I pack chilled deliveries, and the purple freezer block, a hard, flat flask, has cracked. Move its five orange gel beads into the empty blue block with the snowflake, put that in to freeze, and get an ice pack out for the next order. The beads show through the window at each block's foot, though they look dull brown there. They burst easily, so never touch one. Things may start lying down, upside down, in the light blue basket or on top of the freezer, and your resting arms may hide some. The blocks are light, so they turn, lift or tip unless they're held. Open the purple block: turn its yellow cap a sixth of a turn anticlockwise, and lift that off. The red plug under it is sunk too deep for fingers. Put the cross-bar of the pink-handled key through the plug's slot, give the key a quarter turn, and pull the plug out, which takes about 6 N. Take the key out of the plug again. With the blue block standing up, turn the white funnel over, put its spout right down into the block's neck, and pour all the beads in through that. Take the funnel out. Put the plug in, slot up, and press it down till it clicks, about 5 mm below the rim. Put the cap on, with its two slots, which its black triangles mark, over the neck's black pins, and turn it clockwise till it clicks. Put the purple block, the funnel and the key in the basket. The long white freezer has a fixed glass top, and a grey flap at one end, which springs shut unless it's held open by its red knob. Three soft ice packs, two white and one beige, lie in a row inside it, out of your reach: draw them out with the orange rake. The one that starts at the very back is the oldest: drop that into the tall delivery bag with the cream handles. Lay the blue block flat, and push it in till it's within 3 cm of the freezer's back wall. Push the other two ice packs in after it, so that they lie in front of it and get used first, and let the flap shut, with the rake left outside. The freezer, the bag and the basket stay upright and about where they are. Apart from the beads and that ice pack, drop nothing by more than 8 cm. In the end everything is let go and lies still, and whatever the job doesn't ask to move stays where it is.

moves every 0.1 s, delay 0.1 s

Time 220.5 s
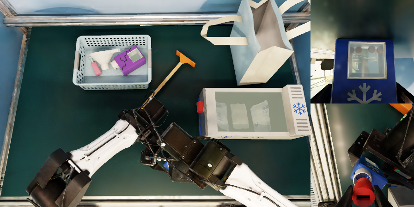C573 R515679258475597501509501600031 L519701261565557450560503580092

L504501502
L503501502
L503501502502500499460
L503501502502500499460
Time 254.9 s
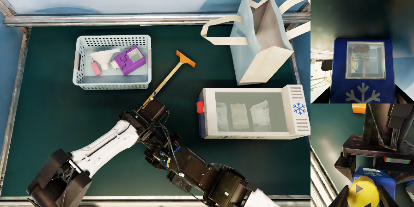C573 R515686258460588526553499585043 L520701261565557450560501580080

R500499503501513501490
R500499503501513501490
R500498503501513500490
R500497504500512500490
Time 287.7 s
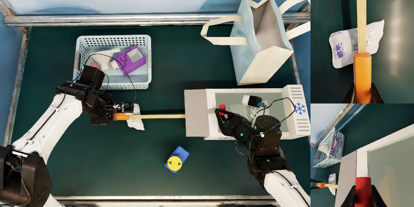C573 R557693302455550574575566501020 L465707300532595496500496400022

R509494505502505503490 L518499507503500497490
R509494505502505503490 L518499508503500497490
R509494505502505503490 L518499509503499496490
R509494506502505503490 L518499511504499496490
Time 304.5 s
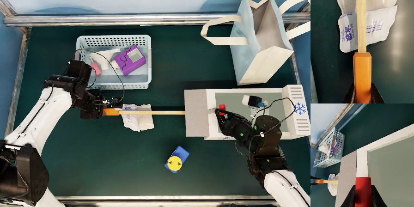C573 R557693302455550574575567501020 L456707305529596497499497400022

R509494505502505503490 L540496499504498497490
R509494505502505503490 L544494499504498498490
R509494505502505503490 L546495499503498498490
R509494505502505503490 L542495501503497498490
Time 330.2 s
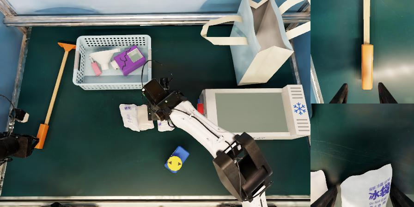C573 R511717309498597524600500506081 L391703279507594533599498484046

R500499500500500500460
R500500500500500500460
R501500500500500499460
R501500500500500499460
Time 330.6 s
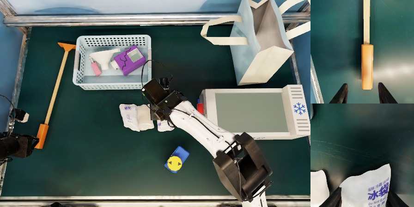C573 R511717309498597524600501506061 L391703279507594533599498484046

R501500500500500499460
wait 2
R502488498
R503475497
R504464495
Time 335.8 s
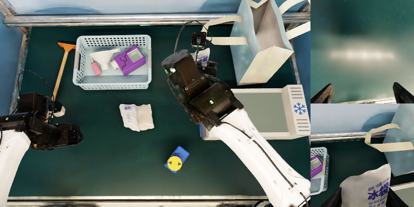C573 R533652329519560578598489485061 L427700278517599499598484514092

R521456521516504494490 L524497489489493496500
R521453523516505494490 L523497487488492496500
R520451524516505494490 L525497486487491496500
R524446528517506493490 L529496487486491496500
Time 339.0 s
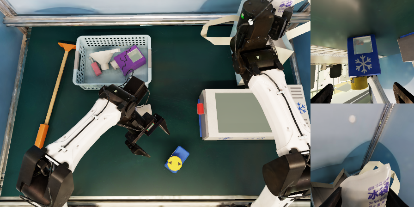C573 R589634363567514573573470439061 L505689272561563453566491574092

R499497504504500500490 L517503489490496500500
R500497504503500500490 L515504489490496500500
R499498504503500500490 L512505489490497501500
R499499504 L509506489490497501500
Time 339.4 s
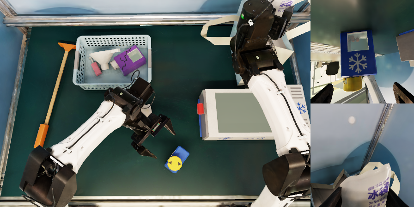C573 R589633363567513573573471438061 L510689272564561453564493577092

R499500503 L507508487491498502500
R500502503 L505509486491499502500
R500503502 L504510484491499502500
R499503502 L502509484492499502500
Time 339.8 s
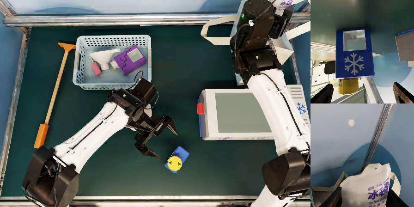C573 R589633363567512574573473438061 L513690272565560453562494578092

L500509485492499502500
L499506487493500502500
L499503489493500501500
R500498499 L499503489493500501500
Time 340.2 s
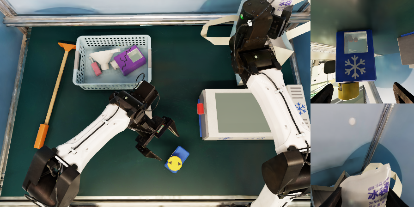C573 R589634364567512573573472438061 L513691271565560452562495578092

L499503489493500501500
L498503489494500502500
L498503491495500502500
L498502494497500502500
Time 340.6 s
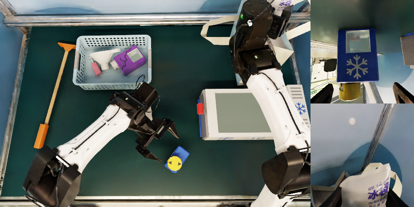C573 R589634364567512573573472438061 L513691269565558450562498578092

L498501497
L499501498
hold
hold
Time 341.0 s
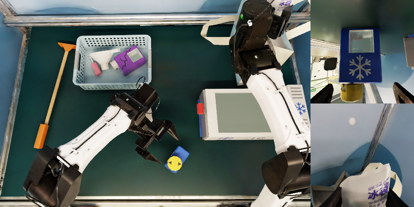C573 R589634364567512573573472438061 L513692268564557449562500579092

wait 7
R500498500
R500498500
R501498500
R500498500
R500498500
R500498500501500500528 L500498500501499499500
R500498500501500500528 L502497499
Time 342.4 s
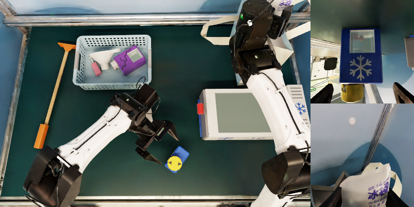C573 R589634364567512573573472438062 L513692267564557449562501578092

R500499500500500500525 L504498497502498498500
L507496497503498497500
L508495498504498497500
L509491501505498496500
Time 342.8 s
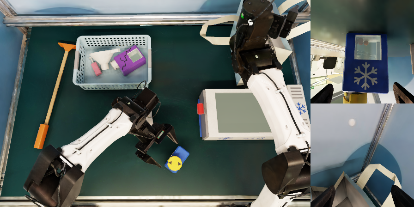C573 R589633364567512573573473438087 L513695265563557448561505579092

R500502500 L510488503506499495500
R500502500 L509489502506499495500
R491496492498499500500 L509490502506499496500
R482490485497499499500 L509491501505499496500
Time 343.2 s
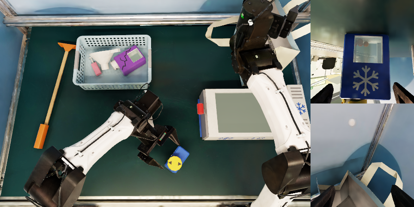C573 R589633364567512573573472438087 L515697264563558448560505580092

R482482479499500500500 L509491502505499496500
R482473476 L509492502506500496500
R490478481 L509492502506500496500
R498486488 L509493502506500496500
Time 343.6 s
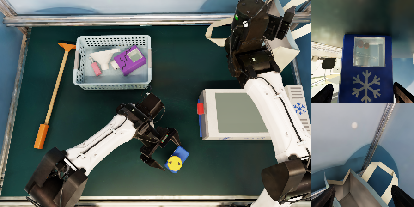C573 R584628360566512574574471439087 L516698262563558448560505580092

R501496494 L509495502505499496500
R500502497 L508496502505499497500
R499502497 L509497501505499497500
R499501497 L511499501505499497500
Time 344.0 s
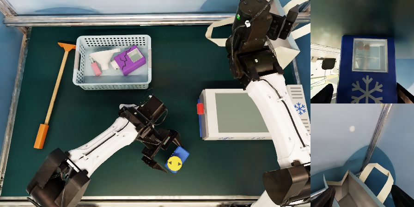C573 R584626358567511574573471438087 L518699261563557448560505580092

R499501498 L511501501505499498500
R499499498 L511501501505499498500
R499498499 L508499504505499498500
R498498499 L506497505505499498500
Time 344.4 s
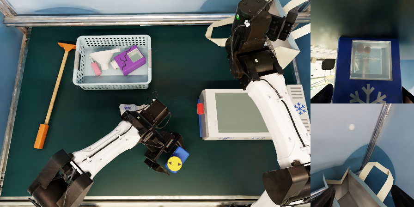C573 R584627358567513573573471438087 L520701259563558448560505580092

R499497499 L504495506504500497500
R499497499 L504493504503500497500
R500497499 L504493504503500497500
R500498499 L504493504503500497500
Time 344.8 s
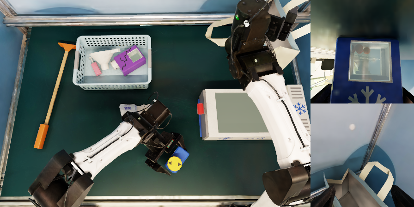C573 R584626357567513573573472438087 L521701259564558449560505580092

L504493504503500497460
L504493504503500497460
L503494504503500497460
L503494503503500497460
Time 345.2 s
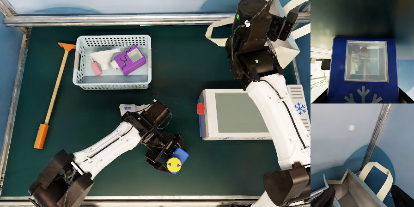C573 R584626357567512573573472438087 L521701259564558449560504580080

L503494503503500497460
L503494503502500498490
L502494502
L501491501
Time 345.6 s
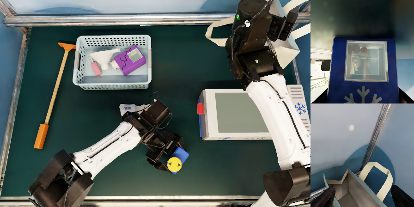C573 R584626357567512573573472438087 L521701260564558450560503580080

L501488501
L501485501
L501483501
L501483501
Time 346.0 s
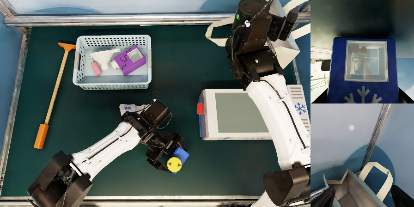C573 R584626357567512573573472438087 L521700260565558450560502580080

L501483502
L501486502
L501489501
L501491501
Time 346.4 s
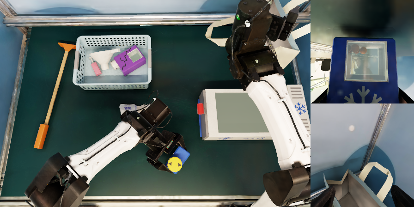C573 R584626357567512573573472438087 L521698260565558450560502580080

L501492501
L501492501
L501492502
L501492501
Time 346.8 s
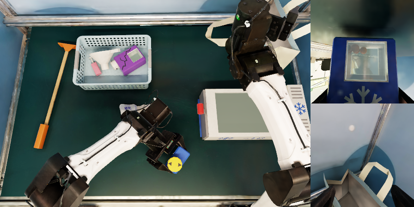C573 R584626357567512573573472438087 L521697260565558450560502580080

L501494501
L500497500
hold
hold
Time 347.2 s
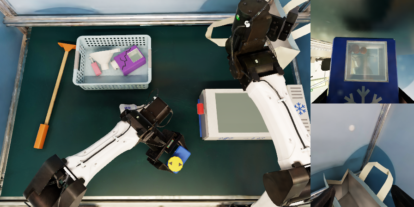C573 R584626357567512573573472438087 L521695260565558450560501580080

hold
hold
L497495506505502499490
L494488511510504498490
L492491516515507495490
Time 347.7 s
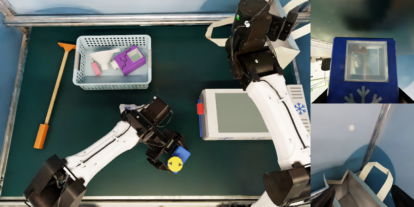C573 R584626357567512573573472438087 L521694260564558450561501579080

L490497518519510493490
R493510495497497500466 L487504520521512493490
R487520489493494501466 L486509520522513493490
R479526480490492502481 L489509518521513494490
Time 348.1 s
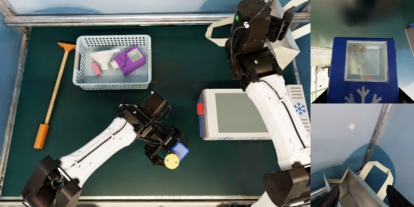C573 R583628356566513574573470439063 L520692264564562455567484573080

R476523475490491503500 L490510517519513494490
R475521470490491504500 L491509516517512495490
R483515478493494504500 L493509513512509497490
R484518478492495503500 L493511512512508498490
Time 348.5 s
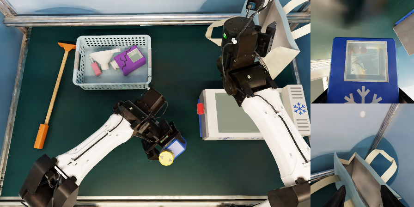C573 R575635349560521577578465449054 L517692269564565459573467560080

R483523477490495502500 L492512512512509498490
R479531471487494501500 L491513514513509497490
R483523477490495502500 L492511513510507498490
R485522474490496501500 L492512514511508498490
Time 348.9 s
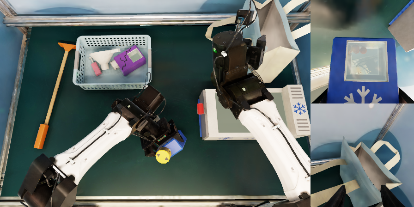C573 R569641341555528578581461456054 L516693271563567461576458550080

R487522471490498500500 L492511514512509498490
R484527465489498498500 L492512516514510498490
R481528464488497497500 L490513517514511498490
R482528464488498496500 L490514517515511498490
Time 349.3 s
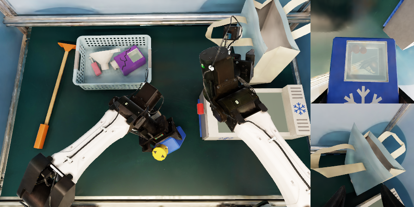C573 R562647333551535578583457465054 L514692274562569464578451539080

R484527465489498496500 L490514516515512498490
R492520474492500496500 L492515513511509499490
R493520473492500496500 L492515513511509499490
R492520471492500495500 L491514515511510499490
